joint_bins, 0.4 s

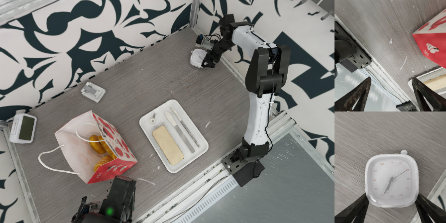R joints -26 136 112 -53 -22 -56, 484 -469 39, 33 24 -91, 55 -84 -2, 88. L joints -48 68 56 -79 -2 -104, 119 183 138, 1 4 -100, 83 -56 -1, 83. Camera 149 -10 747, 27 -17 -95, -55 -83 -1

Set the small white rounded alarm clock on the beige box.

128 127 127 129 127 128 189 128 128 128 128 128 128 233
